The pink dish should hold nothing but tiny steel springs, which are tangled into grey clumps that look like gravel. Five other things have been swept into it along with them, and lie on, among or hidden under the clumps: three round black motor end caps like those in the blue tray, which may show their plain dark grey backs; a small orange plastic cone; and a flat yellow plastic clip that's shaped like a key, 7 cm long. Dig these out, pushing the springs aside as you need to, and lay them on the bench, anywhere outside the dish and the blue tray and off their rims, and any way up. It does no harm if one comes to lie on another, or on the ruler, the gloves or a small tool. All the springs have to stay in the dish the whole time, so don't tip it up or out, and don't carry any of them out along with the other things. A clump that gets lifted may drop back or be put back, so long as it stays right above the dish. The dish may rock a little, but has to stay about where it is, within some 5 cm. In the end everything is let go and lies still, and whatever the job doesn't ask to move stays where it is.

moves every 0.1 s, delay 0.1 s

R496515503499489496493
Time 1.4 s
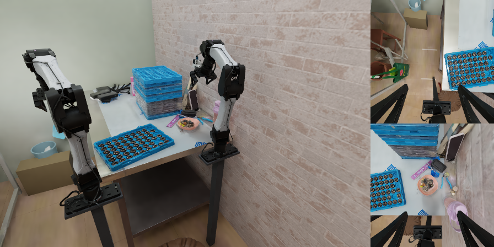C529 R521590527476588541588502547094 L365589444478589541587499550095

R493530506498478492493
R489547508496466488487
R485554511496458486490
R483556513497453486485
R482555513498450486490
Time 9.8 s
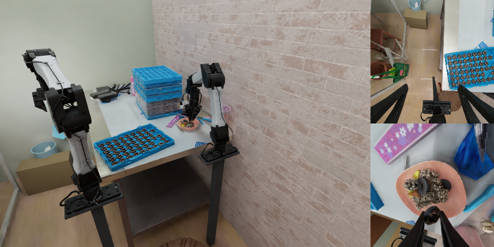C529 R511650536487598485573519566030 L365589444477589541587499550095

R500489502
R501497500
hold
R501502500
R501502501
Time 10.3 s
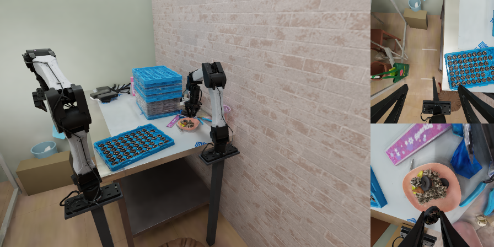C529 R511646537487598488573518566030 L365589444477589541587499550095

R501502501
R500502501
R500502501
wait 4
R488502494501500499500
R476503487502500497500
R460503477504501496500
R452504470505503494500
R450503468507505494500
R449500470508507494500
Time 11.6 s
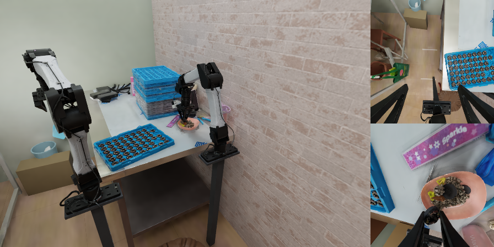C529 R496648529493599490571512569030 L365589444477589541587499550095

R455510475509508494500
R459520479509509494500
R475534491507509496500
R489546499504508497500
R501543504502506498500
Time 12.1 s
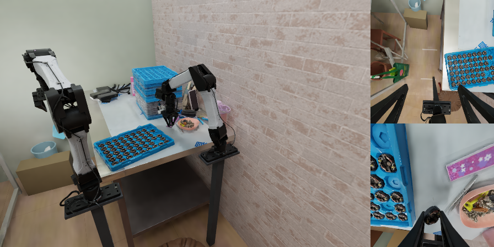C529 R478653517499600498573502569030 L365589444477589541587499550095

R503533507502504499500
R500519507503503501500
R501511506503502501500
R503508504501502500514
R505507502501501499514
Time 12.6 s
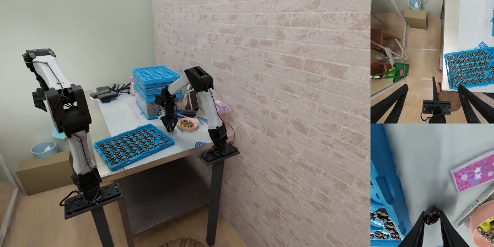C529 R477661518499600500575501566031 L365589444477589541587499550095

R505507502500501499510
R505507502
R505506501
R505505501
R503504500
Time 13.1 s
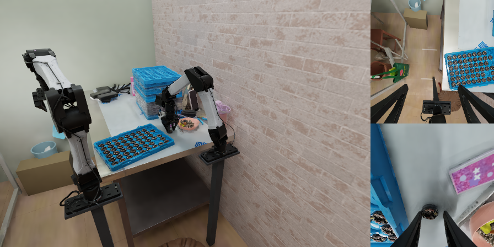C529 R478662518499600500576501566042 L365589444477589541587499550095

R502502500
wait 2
R500489500
R500478499
R506462504
R511447510501501501500
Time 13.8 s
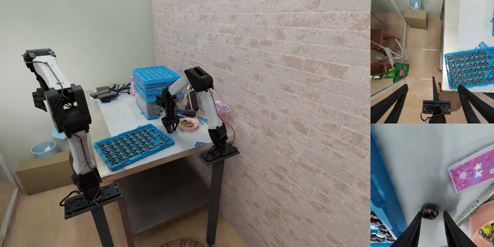C529 R479662518501600499576500565043 L365589444477589541587499550095

R526452521
R540461527502501502500
R545476527501500501495
R543485524500498500495
R531489515500496500500
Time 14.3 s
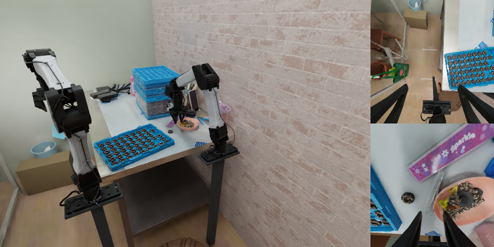C529 R492652529500600500581500559040 L365589444477589541587499550095

R522489509501495501500
R511488502501495501500
R504488499501495501500
R500487498502496502500
R499487498502497502500
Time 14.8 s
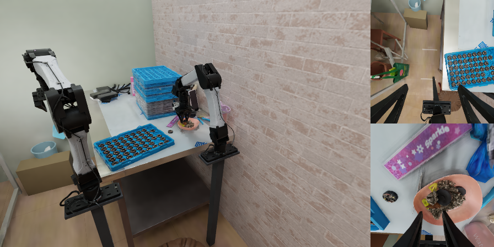C529 R499652533501600498580500560038 L365589444477589541587499550095

R499487498502497502500
R499487498502497502500
R499489498
R500493498
R500498498
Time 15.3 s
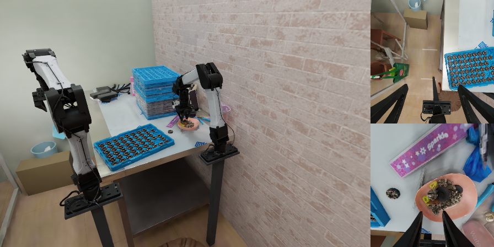C529 R499649533500600501578500562038 L365589444477589541587499550095

hold
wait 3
R500507501
R500513501
R500519501
R499522503
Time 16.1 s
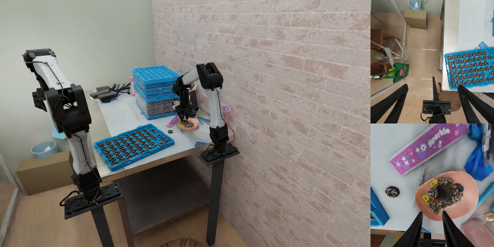C529 R500650532500600500578500563038 L365589444477589541587499550095

R497521505
R497520506
R497518505
R498517504
R498514503
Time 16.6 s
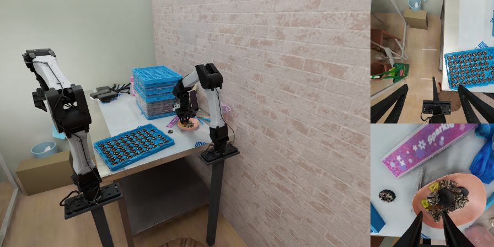C529 R500654532500600501578500563038 L365589444477589541587499550095

R498512503
R499511502
R499511502
R499511502498501499495
R500509501498501499495
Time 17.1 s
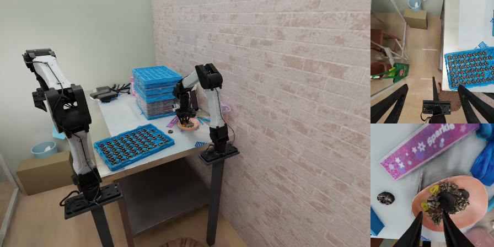C529 R499656532499600501578500563037 L365589444477589541587499550095

R500504501499501499492
R499500502501501500492
R499498502501501501492
R499498502501500501492
R499498501501500500495
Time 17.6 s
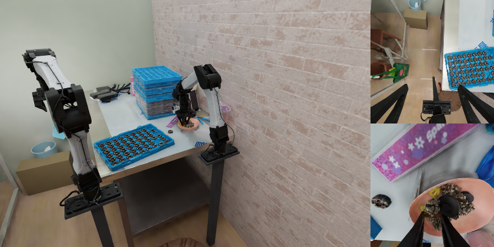C529 R499658532500600500578500563031 L365589444477589541587499550095

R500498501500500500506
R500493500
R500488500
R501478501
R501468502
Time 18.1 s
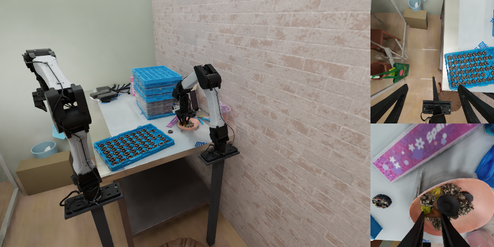C529 R499657532500600500578500563031 L365589444477589541587499550095

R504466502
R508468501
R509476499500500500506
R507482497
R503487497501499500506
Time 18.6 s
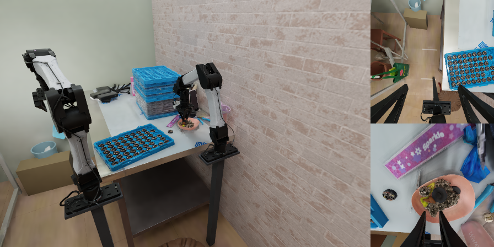C529 R500650534501600499579500561025 L365589444477589541587499550095

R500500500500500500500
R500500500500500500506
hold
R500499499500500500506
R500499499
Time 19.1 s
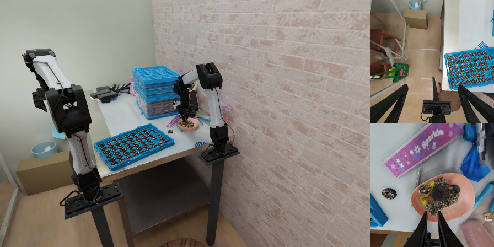C529 R501650534501600499579500561020 L365589444477589541587499550095

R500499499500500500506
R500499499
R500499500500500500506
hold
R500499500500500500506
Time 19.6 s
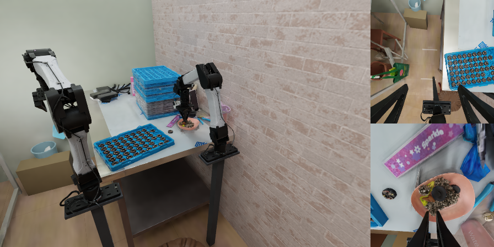C529 R501650534501600499579500561015 L365589444477589541587499550095

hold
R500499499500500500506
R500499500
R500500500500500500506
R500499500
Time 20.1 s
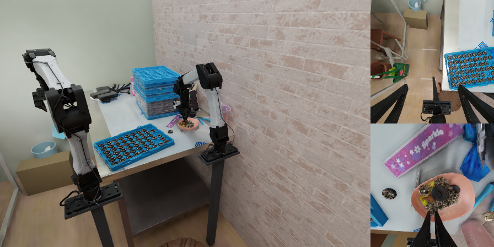C529 R501650534501600499579500561009 L365589444477589541587499550095

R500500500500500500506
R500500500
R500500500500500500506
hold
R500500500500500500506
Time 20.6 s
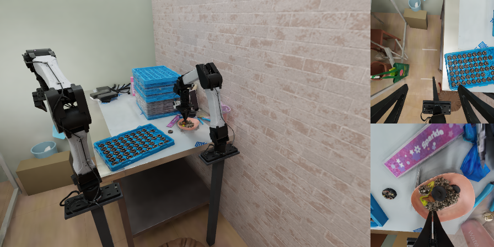C529 R501650534501600499579500561004 L365589444477589541587499550095

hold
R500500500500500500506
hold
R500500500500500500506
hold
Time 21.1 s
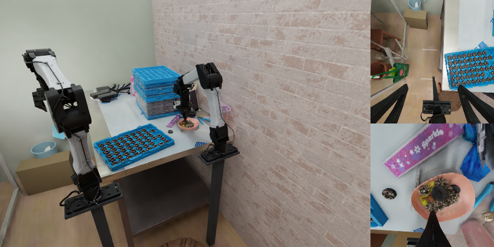C529 R501650534501600499579500561000 L365589444477589541587499550095

R500500502500513498514
R499499505500525496508
R498499508500536495508
R498501510500542494500
R500504507499545493510
R501504505498546492507
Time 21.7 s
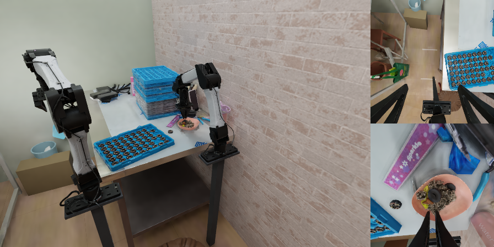C529 R499649537503600499595498532013 L365589444477589541587499550095

R500503505498546492510
R500503506499546491507
R500503505499546491510
R501503504498547491507
R502503503498547491510
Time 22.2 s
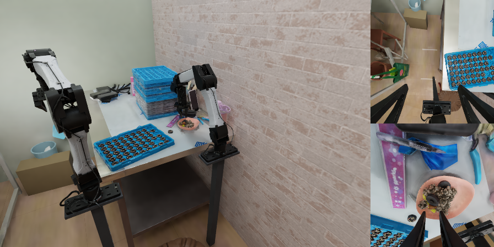C529 R498649541507600496598492484027 L365589444477589541587499550095

R502503503498547491507
R504504500498534492500
R504504497497521494500
R505504495497511495500
R504504496497506496500
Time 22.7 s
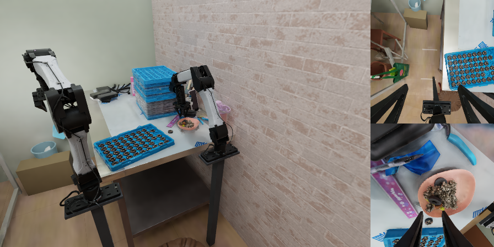C529 R497649543510599492579487441037 L365589444477589541587499550095

R503505498498503497500
R503505498498502497500
R503504498498501497500
R503502499
R502500500
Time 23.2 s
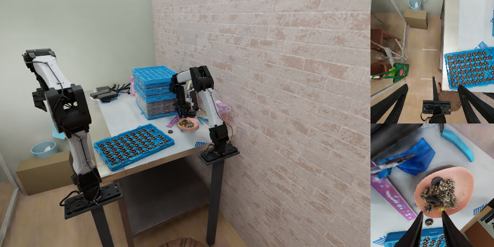C529 R497650542512599489576483437037 L365589444477589541587499550095

hold
hold
hold
hold
hold
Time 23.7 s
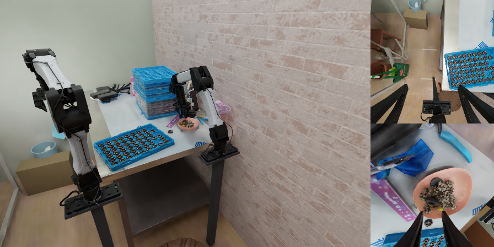C529 R498650542514598489576482437037 L365589444477589541587499550095

R501506500
R502511500
R503517499
R503522498
R502521499
R501519501
R501515502
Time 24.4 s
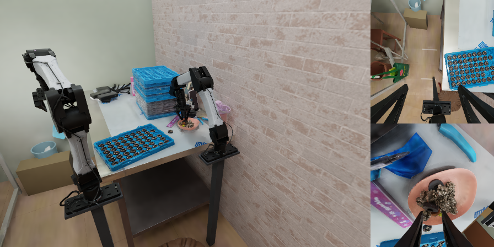C529 R498654541514598488576481438037 L365589444477589541587499550095

R501513502
R501510502
R502508501
R502507500
R503507499
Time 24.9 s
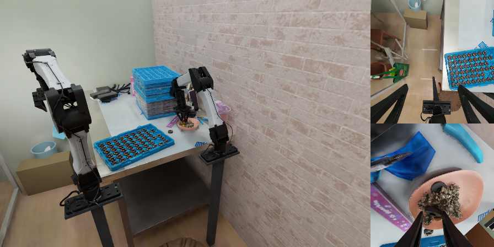C529 R498656541513599489576483437037 L365589444477589541587499550095

R503507499500500500494
R502506499500499500494
R501503501500499501488
R500501501500499501488
R500501501500500500488
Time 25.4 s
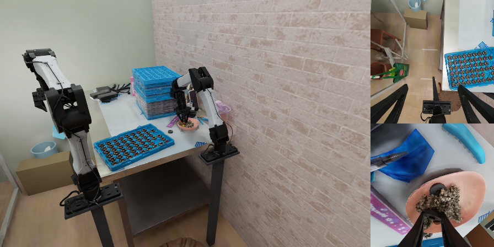C529 R499658541514598489576482438031 L365589444477589541587499550095

R500501500500500500494
R500501500500500500494
R500495500500500500494
R500489500500500500504
R501478498
R502467497
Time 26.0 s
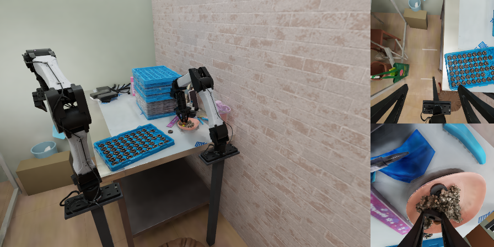C529 R499658541513598489576483438031 L365589444477589541587499550095

R504463492
R505462489
R505468489
R503473491
R503481493
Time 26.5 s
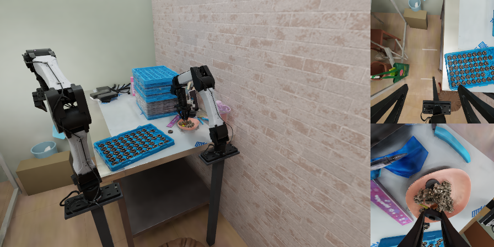C529 R500651540514598489576482438031 L365589444477589541587499550095

R502485493
R502485494
R502485494
R501486495
R500489497
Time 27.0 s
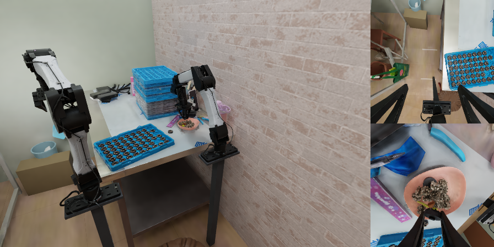C529 R501649539514598488576482438031 L365589444477589541587499550095

R499495499
hold
R499501502
R499501502
R498501502
R498501502
R499501502
R499501502
R499501502
R499501502
R499501502
R491501488502501502500
R484502473503502504500
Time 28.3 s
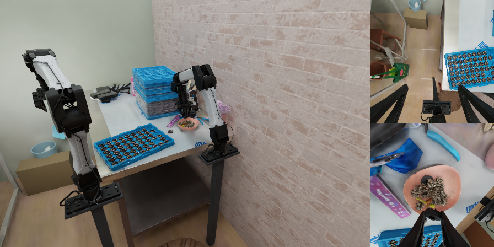C529 R501647538514598489576482438031 L365589444477589541587499550095

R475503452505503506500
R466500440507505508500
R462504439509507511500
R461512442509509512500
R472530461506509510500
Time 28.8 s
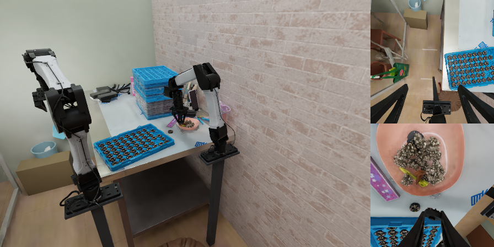C529 R492648517509599495577490437031 L365589444477589541587499550095

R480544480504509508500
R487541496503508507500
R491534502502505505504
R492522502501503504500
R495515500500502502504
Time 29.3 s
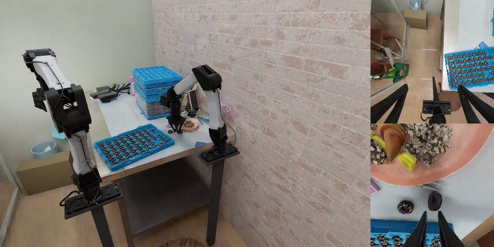C529 R487659510502600501574499432021 L365589444477589541587499550095

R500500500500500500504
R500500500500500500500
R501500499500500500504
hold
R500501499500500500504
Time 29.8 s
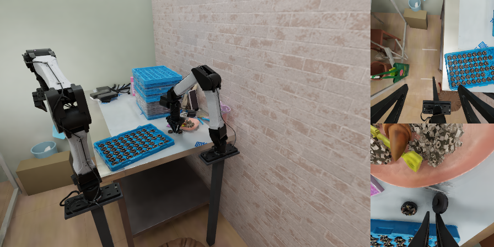C529 R486660511501600502573501432012 L365589444477589541587499550095

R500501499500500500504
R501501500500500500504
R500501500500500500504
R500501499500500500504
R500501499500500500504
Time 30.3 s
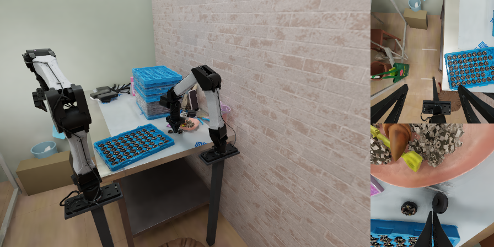C529 R486660511501600502573501432002 L365589444477589541587499550095

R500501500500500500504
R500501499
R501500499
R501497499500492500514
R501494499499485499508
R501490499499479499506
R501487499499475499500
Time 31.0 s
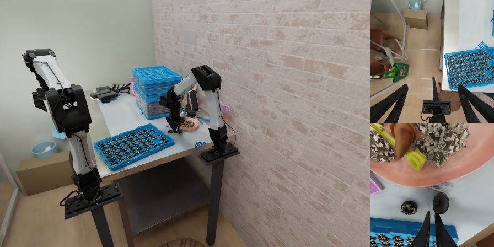C529 R486660511501600502577501437009 L365589444477589541587499550095

R500484500499473500507
R500483500499472500506
R501482500500472500508
R502482500499472500506
R504483501499472500509
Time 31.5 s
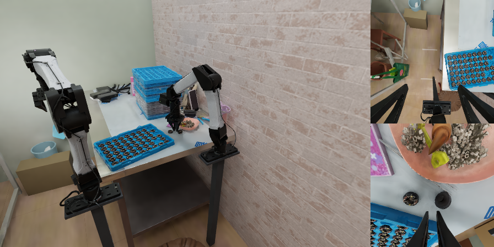C529 R486656511501600501593499463018 L365589444477589541587499550095

R506484502499472500506
R508486503499471501508
R510488504499472501506
R510490505499472501508
R510493504499471501506
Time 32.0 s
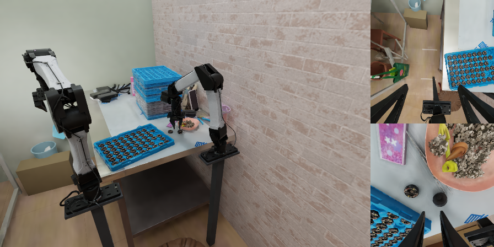C529 R488653512501600501600499494031 L365589444477589541587499550095

R510494503499471501508
R511495503499471500506
R509504500499479500500
R507513498498486500500
R505520497498492500500
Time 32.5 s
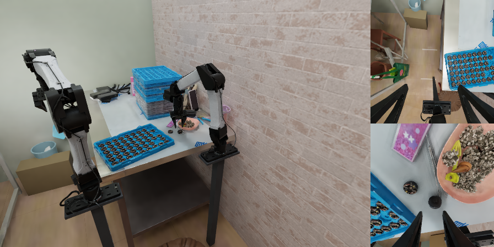C529 R491653513501600501597499524040 L365589444477589541587499550095

R501522500499496501500
R499521502
R499521502
R499516502
R499512501
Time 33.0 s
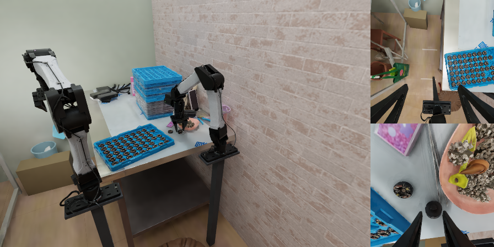C529 R492658512501600501596499528040 L365589444477589541587499550095

R500509501
R501508500
R502508499
R502507498
R503507498498499499495
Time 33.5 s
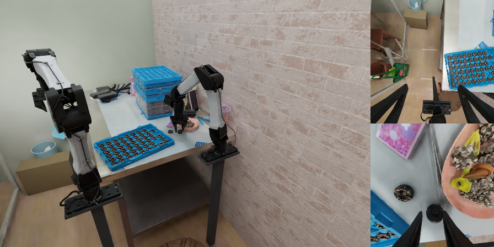C529 R491659513500600502596499528040 L365589444477589541587499550095

R502506498498499500495
R501504499499499500490
R499501500499500501490
R499500500500500501490
R499500499500500500490
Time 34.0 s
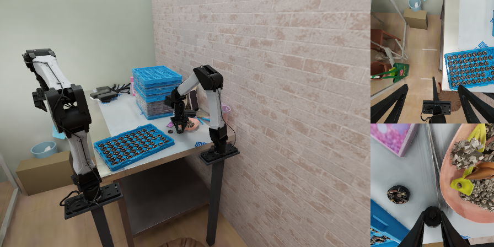C529 R492661513501600501596499529030 L365589444477589541587499550095

R499500499500500500495
R499500500500500500495
R499494499500500500495
R498488499500500500505
R494482497
R491476496
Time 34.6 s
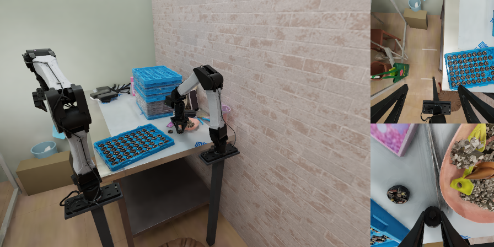C529 R493661513501600500596499529030 L365589444477589541587499550095

R491479497
R494483497
R498488497
R498488498
R497488499
